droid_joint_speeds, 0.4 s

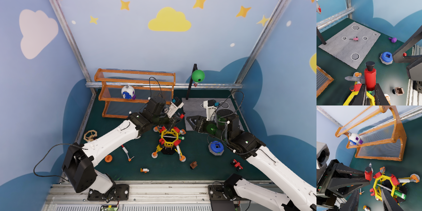R joints 36 53 56 -26 -5 41, 254 -95 310, 68 60 -42, 27 -74 -62, 34. L joints -44 84 72 -19 20 0, 277 -42 278, 35 -80 -49, -87 -47 16, 14. Camera -138 74 882, 64 -2 -77, 0 -100 2

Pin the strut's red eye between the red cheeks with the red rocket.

[0.00, 0.00, 0.01, 0.01, -0.01, 0.00, 0.63, 0.00, 0.00, 0.00, 0.00, 0.00, 0.00, 1.00]
